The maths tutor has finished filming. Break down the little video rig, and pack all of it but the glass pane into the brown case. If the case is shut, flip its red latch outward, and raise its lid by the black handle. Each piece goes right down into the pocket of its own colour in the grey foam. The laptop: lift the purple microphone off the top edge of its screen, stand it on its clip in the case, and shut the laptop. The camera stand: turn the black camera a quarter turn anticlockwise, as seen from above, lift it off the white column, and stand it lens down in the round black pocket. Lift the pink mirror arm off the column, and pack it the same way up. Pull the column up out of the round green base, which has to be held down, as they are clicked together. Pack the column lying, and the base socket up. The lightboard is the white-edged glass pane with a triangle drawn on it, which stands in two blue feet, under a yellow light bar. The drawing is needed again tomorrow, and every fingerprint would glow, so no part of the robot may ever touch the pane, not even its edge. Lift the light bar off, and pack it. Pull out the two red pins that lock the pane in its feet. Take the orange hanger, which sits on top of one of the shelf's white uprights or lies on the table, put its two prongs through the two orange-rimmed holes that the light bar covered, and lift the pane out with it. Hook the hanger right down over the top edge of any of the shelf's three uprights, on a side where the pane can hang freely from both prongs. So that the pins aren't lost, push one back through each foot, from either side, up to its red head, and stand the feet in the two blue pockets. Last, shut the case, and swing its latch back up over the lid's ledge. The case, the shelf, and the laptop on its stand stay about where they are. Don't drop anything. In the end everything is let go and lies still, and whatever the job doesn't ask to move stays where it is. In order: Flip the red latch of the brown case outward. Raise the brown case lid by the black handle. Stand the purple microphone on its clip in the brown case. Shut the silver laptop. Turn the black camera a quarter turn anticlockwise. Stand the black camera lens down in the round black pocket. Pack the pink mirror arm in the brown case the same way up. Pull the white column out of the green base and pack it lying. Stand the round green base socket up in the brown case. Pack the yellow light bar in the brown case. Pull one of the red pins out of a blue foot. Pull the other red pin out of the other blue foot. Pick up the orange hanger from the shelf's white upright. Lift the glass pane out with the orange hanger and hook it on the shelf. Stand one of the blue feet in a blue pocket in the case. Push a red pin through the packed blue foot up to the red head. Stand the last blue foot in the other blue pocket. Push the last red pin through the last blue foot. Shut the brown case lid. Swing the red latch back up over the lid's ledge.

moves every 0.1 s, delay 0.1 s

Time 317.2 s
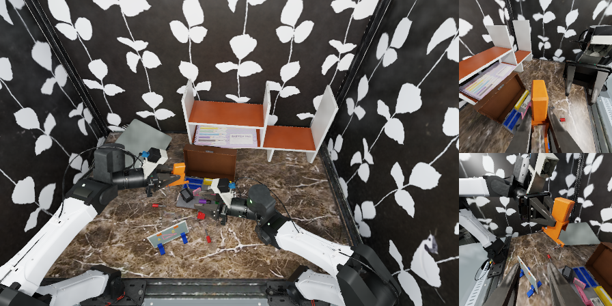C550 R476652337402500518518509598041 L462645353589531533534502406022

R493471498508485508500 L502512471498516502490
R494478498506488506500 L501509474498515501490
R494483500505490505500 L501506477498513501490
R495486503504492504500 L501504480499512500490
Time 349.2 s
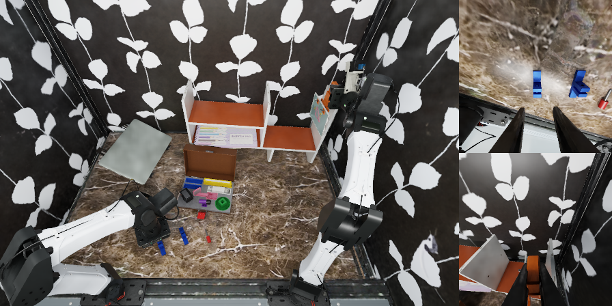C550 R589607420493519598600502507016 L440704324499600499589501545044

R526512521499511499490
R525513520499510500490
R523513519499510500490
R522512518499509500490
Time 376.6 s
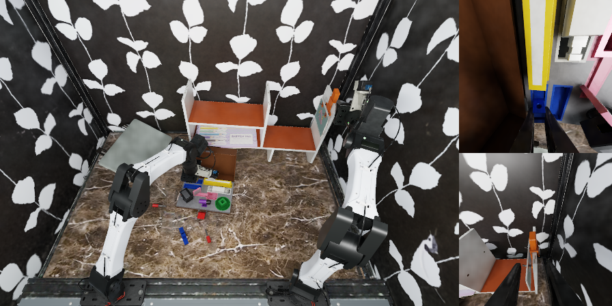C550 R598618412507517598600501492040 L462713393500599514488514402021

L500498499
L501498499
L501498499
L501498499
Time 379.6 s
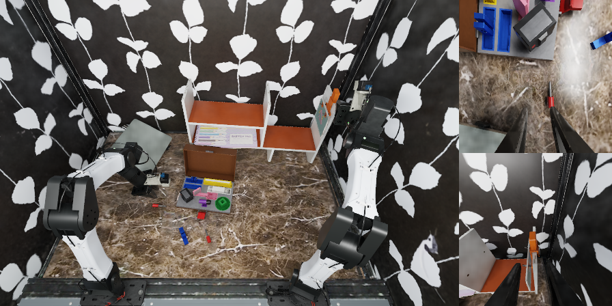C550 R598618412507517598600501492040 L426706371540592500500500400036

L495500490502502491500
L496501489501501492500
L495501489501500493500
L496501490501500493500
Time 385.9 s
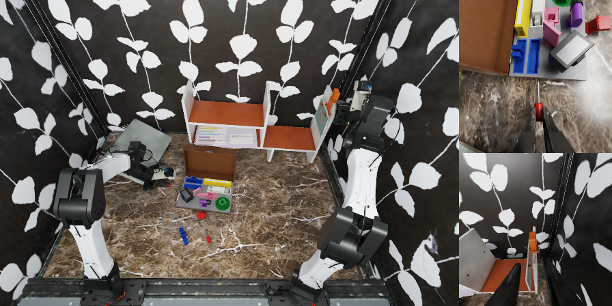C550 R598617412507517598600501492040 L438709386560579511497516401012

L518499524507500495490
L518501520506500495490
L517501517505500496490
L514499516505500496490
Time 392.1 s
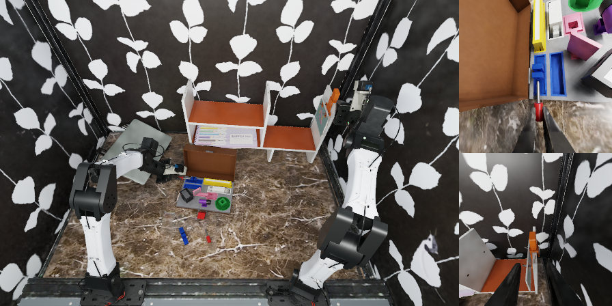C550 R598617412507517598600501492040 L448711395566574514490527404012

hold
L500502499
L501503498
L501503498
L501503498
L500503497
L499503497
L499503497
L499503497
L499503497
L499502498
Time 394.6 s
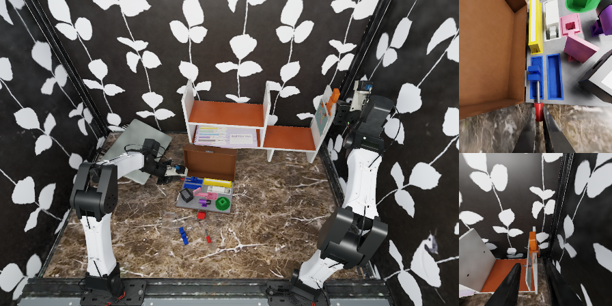C550 R598617412507517598600501492040 L449712394565575513489526404012

L504498502
L503500501
L502501499
L502501499
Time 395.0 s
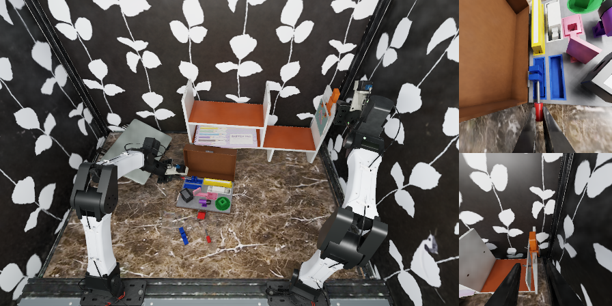C550 R598617412507517598600501492040 L450711395565575513489526404012

L502502499
L502502499
L502502499
L502502499
L502501499
L502501499
L502501499
L502501499
L502501499
L506500499500502499490
L510499499501503499490
L513499499501504499490
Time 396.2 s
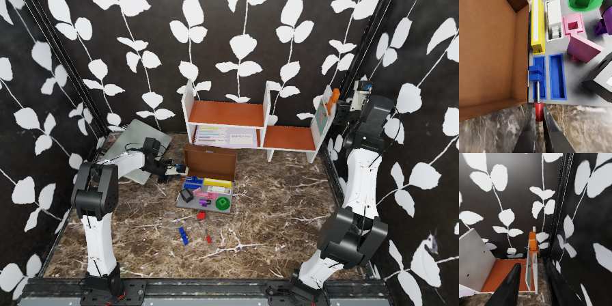C550 R599617412507517598600501492040 L450712395565575513489526404012

L516499498501505499490
L514498498501504499490
L513499497500504499490
L512499496500503499490
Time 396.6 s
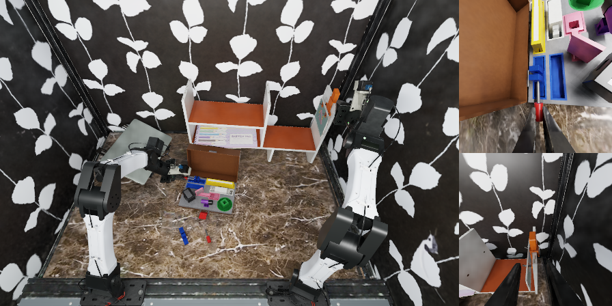C550 R599617412507517598600501492040 L453712396565575512487527405012

L512499496500503499490
L512499495500504499490
L514499495500504499490
L513499495499504499490
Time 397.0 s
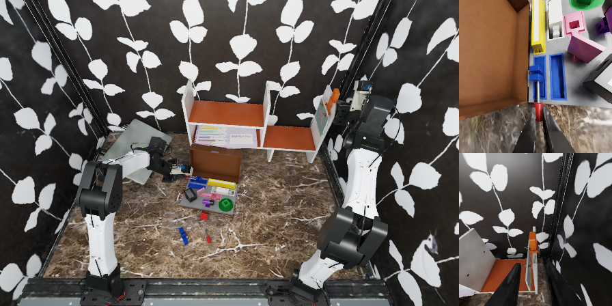C550 R599617412507517598600501492040 L455712396565575512485528405012

L511500495499503499490
L508500495499502499490
L505500495
L504500495
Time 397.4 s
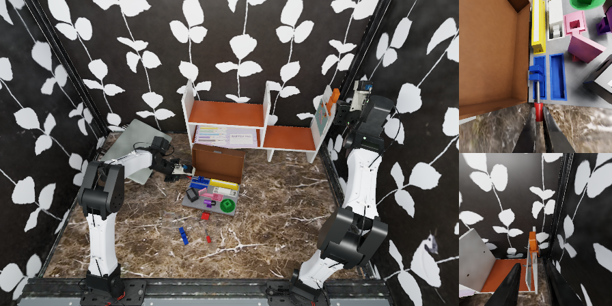C550 R599617412507517598600501492040 L457712396566575511483529406012

L504500494
L504500494
L504500494
L504500494
L503500495
L502500496
L501500496
L500500496
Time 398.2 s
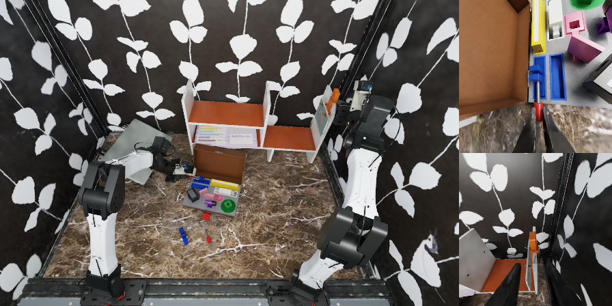C550 R599617412507517598600501492040 L458712396566574511482530406012

L500500496
L500499497
L500498499
L500498499
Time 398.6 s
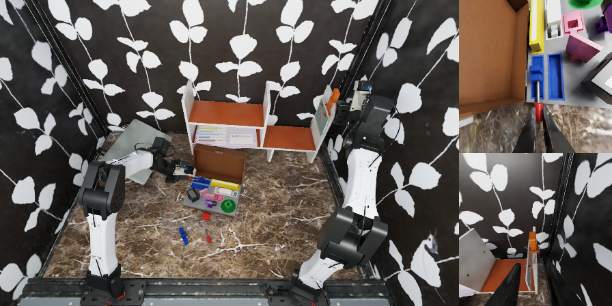C550 R599617412507517598600501492040 L458712395566575510482529406012

L500498499
L500498499
L500498499
L500498499
L500498499
L500498499499500499514
L500498499499500499512
L500498500500500499510
L492501507502498503500
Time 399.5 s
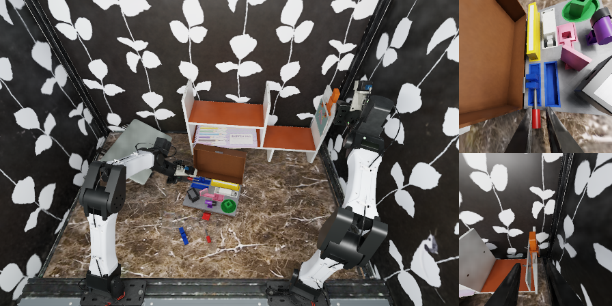C550 R599617412507517598600501492040 L461711392569572506480527406023

L485503512503496505500
L484503512503496505500
L486503511503496505500
L492502509503498504500
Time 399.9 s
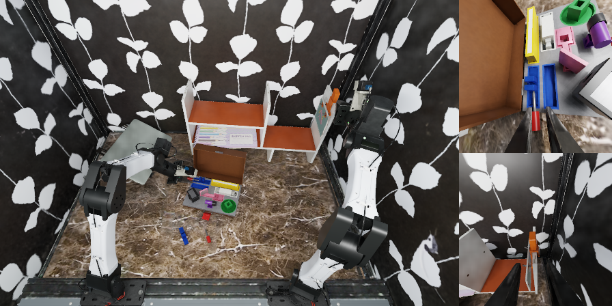C550 R599617412507517598600501492040 L460711393569572506481526405023

L497501506503499503500
L500500504
L501499503
L501498502
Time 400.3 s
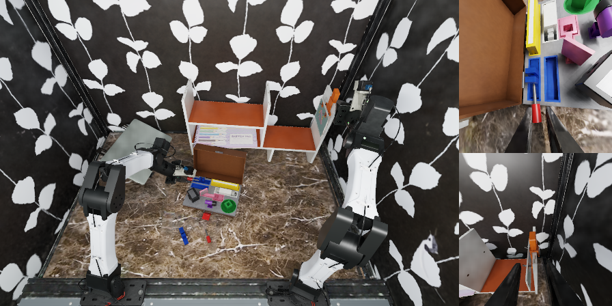C550 R599617412507517598600501492040 L458712394567574508482527405023

L501497502
L501497502
L501498501
L501498501
L501498501
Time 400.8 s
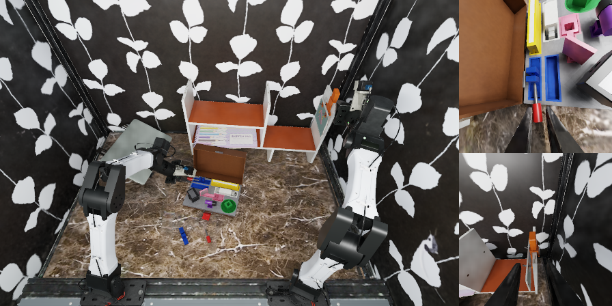C550 R599617412507517598600501492040 L458712394566574509482527406023

L501498500
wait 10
L501499501500498499500
L502499502501495498500
L501499502501495498500
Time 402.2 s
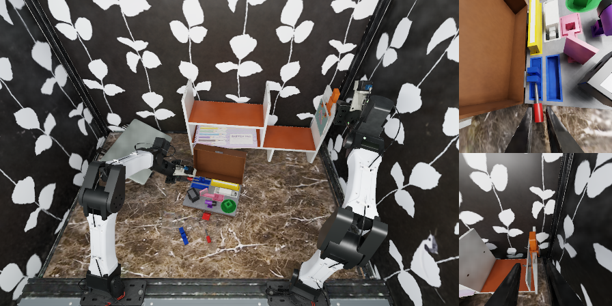C550 R599617412507517598600501492040 L458712395567574510482529406023

L501501499499496498500
L501504498498498499500
L500506496497499500500
L500507495497499500500
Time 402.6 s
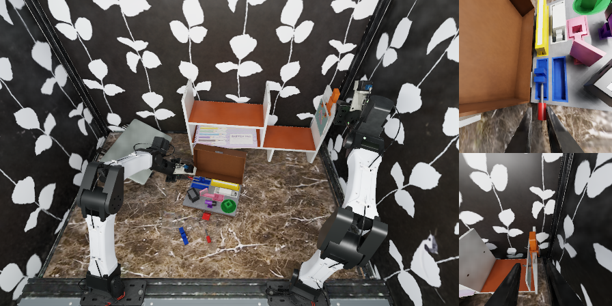C550 R599617412507517598600501492040 L459710396567573514485531406023

L500507495497499500500
L500507495
L500505496
L500503498
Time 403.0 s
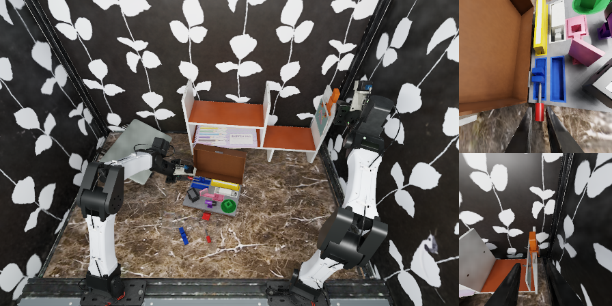C550 R599617412507517598600501492040 L459711395567573513486530405023

L501502499
L501502499
L500502499
L500502499
hold
L501501500500500500477
L501501500500500500477
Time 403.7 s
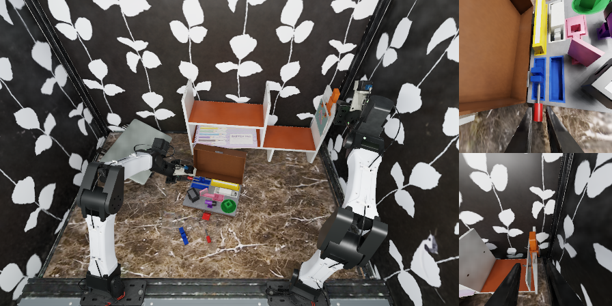C550 R599617412507517598600501492040 L459712395567573513487529405018

L500501500500500500488
L500501499500500500488
L500501499500500500488
hold
hold
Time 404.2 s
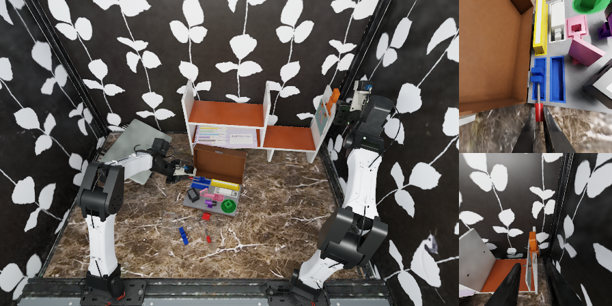C550 R599617412507517598600501492040 L459712395567573513487530405013

hold
hold
R491505489499495498531 L500497497499502499490
R482510478497490497531 L500493494498503497490
R475514469495487495519 L500489492498505496490
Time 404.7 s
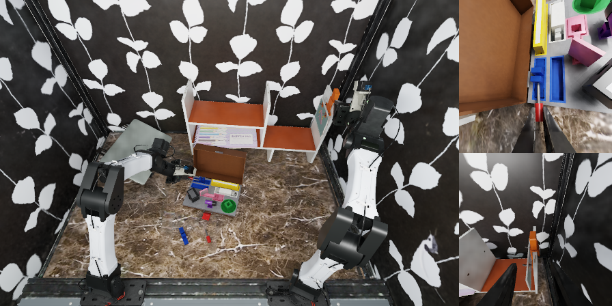C550 R598619412506518598600501494060 L459712395567573513487530405013

R470509462496485494500 L493489494497505493490
R467507459497484494500 L487489496497504490490
R468511460496484494500 L484489499497504489490
R469518462495484495500 L479491502497503489490
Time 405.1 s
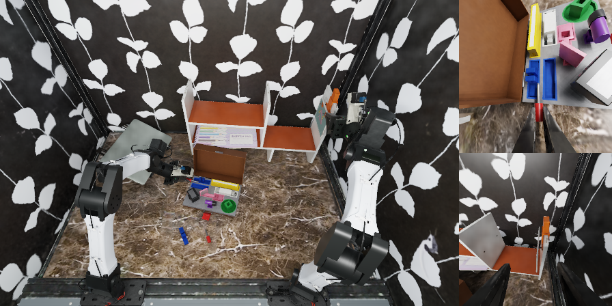C550 R591623401495522597600497506070 L457711392572569508486526405013

R469523463494484495500 L479493503497503489490
R470525465493485495500 L481497502496503489490
R468526467493485495500 L479501505496501490490
R467527468494484495500 L476502509497500491490
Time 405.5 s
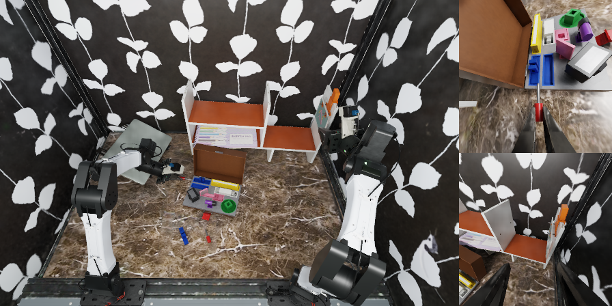C550 R583628391483528595598493519070 L450709393578562506488525404013

R469528470494485495500 L476502511498499493490
R468531473494484495500 L484500508499499495490
R466532475494484495500 L493499504500501496490
R467531478494485496500 L498499502500501497490
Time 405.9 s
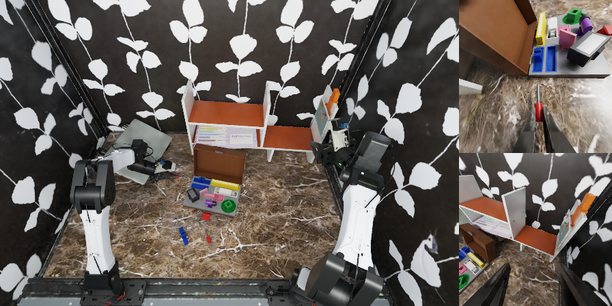C550 R576636383474534590594489532070 L443710396581558507492523403013

R466532480494484496500
R464533482495483495500 L499500502
R466533484495484496500 L499501502
R465535485494484496500 L499501502
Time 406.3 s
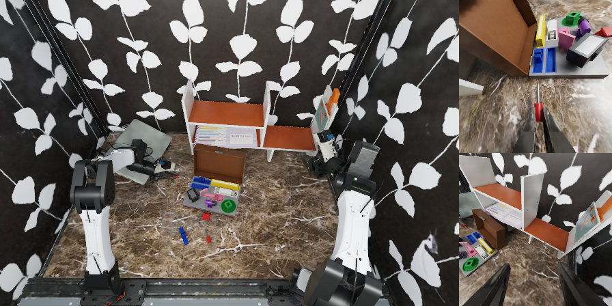C550 R567646379464540584589486544070 L443709396582556507492524403013

R465535487495483496500
R466533488495484496500
R467535490495484496500
R467537492494484496500
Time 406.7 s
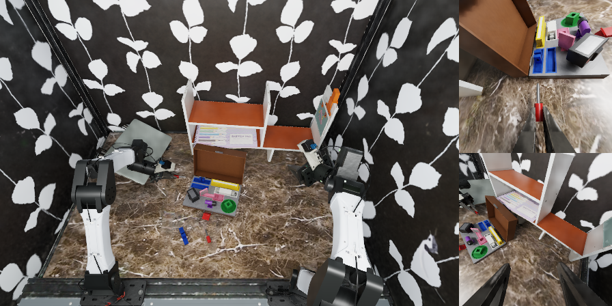C550 R558656377455546577581484557070 L443710396583556506491523403013

R469540493493484497500
R470543494493485497500
R470543495493485496500
R471540495494485496500
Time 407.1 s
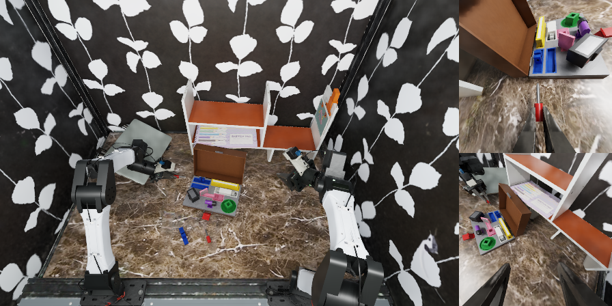C550 R549667376446552566571486569070 L443710396583556506491523403013

R472540497494485496500
R474542497494486496500
R474543496494486496500
R473543495493486496500
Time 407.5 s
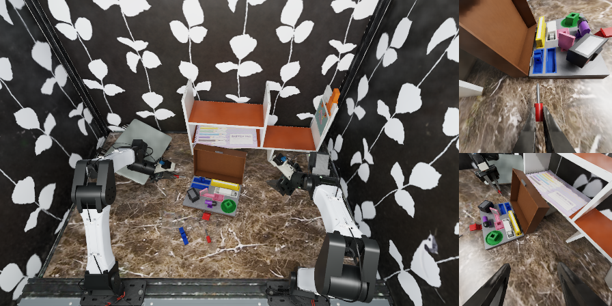C550 R541678376439558554559488580070 L443710396583556506491524403013

R474543495492486496500
R474542494492486496500
R475542494492486496500
R476540494494486495500
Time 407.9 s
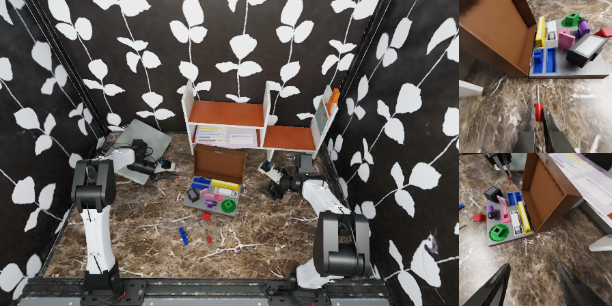C550 R533691376435564540547493588070 L443710396583556506491524403013

R478536495495486496500
R484524497497489497500
R487517499498491497500
R488514499498492498500
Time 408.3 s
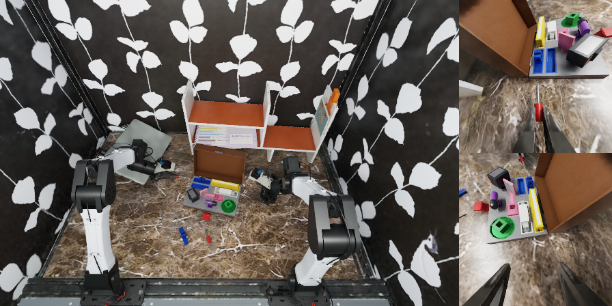C550 R527703374433569528536498593070 L443710396583556506491523403013

R487515497497492498500
R488516495496493499500
R490514494496494499500
R491510495497494499500
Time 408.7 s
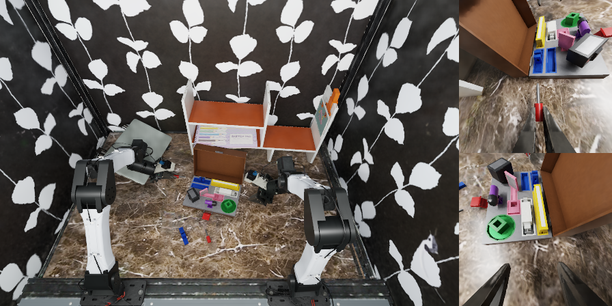C550 R523708375433571522530499595070 L443710396583556506491523403013

R492509496497495499500
R492509495496495499500
R492510494496495499500
R493510494496495499500
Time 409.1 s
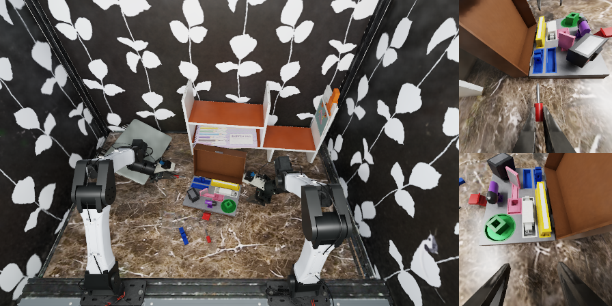C550 R522710375433571520527498596070 L443710396583556506491523403013

R495508493496496500500
R496505493496497500500
R497503492496498500500
R497503493496498500500
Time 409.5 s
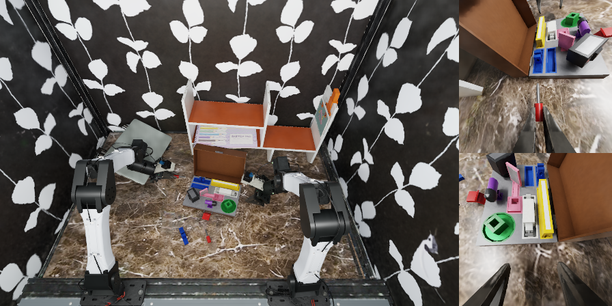C550 R521711375433572519526499597070 L443710396583556506491523403013

R497503492496498500500
R497503492496498500500
R497502493496498500500
R497502494497499500500
R498501497
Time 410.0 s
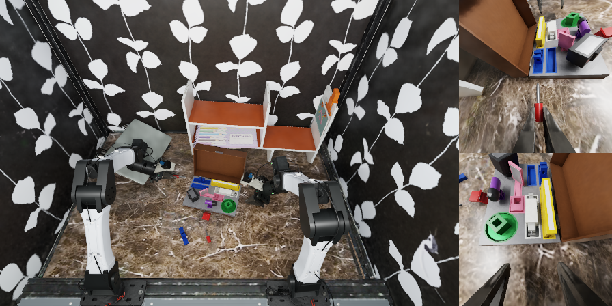C550 R521711374433572516524501597070 L443710396583556506491524403013

R499501498
hold
hold
hold
